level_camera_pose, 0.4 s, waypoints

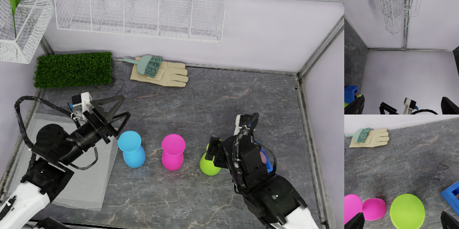R 170 649 257, -4 64 77, 98 17 -10, 90. L -120 577 319, 73 -3 68, -2 -100 -3, 91. Camera 913, 2 88 47, 100 -2 0
R543662314496564577598517490090 L470644330573497568498400497091

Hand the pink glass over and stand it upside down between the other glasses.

done
